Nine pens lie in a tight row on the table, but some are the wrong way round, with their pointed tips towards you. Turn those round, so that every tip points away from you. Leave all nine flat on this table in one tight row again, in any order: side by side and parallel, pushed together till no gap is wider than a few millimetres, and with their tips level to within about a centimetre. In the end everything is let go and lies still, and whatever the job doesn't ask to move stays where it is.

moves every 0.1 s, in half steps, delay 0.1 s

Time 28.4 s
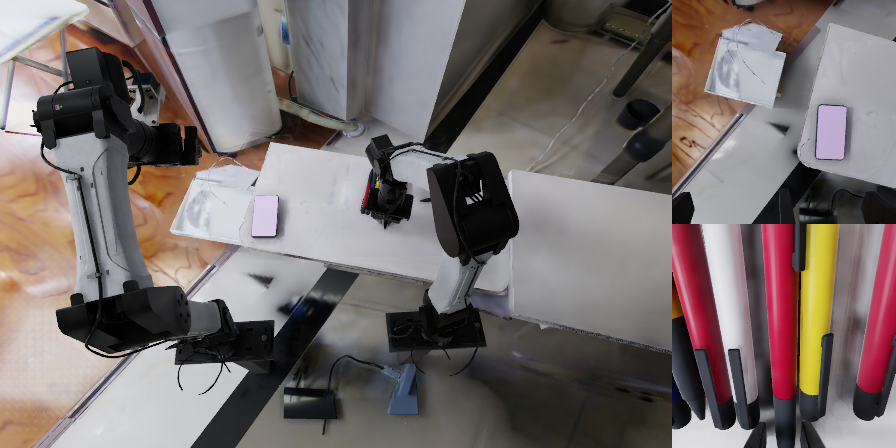C562 R532706362500600499597499477021 L427633360499588547600499504094

R500500500500500500486
R500500500500500500494
hold
hold
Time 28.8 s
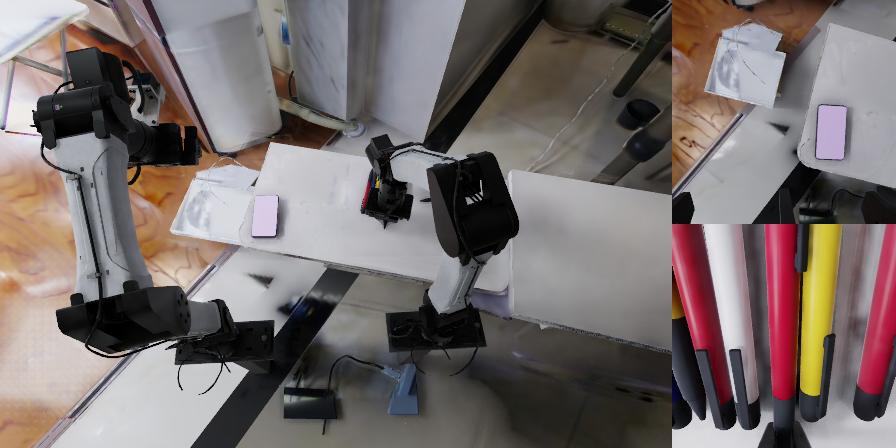C562 R532706362500600499597499477009 L427633360499588547600499504094

hold
R500472500
R502446500500504500500
R512442500500520500500
R523448495498534500500
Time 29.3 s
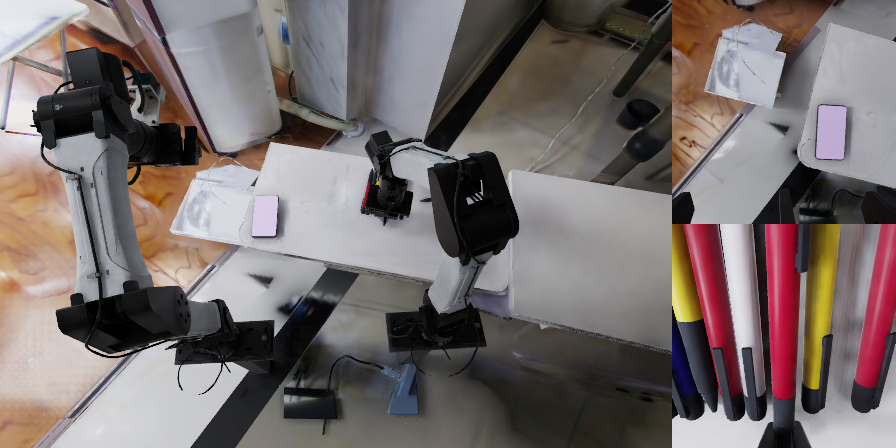C562 R532703364500600499597500476009 L427633360499588547600499504094

R533466487498548500500
R533480487496554499500
R531486490498556500500
R531488492498556500500
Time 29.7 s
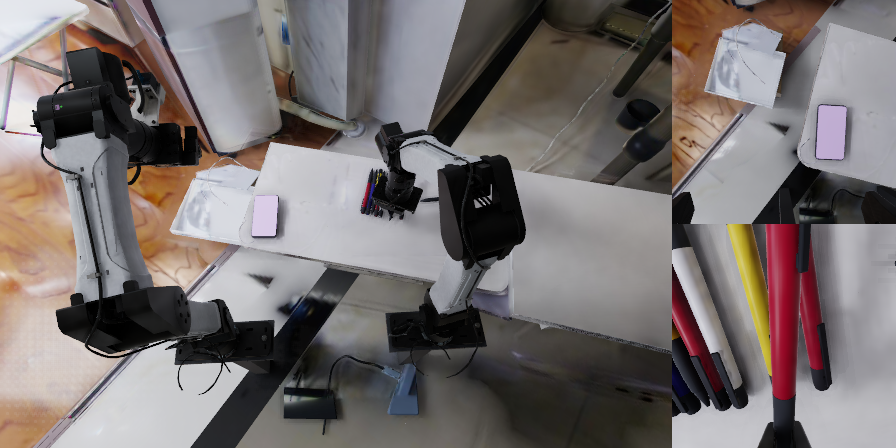C562 R536699365500600499590499457009 L427633360499588547600499504094

R531490492500558500500
R529490492500558500500
R529492490500558500500
R529492490500558500500
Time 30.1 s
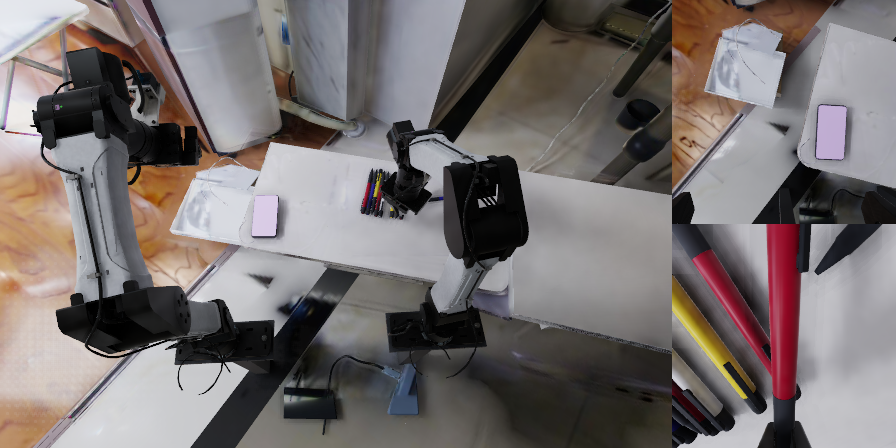C562 R542699366500600498573499432009 L427633360499588547600499504094

R531494490500558500500
R531496490500558500500
R531496490500558500500
R529498490500558500500
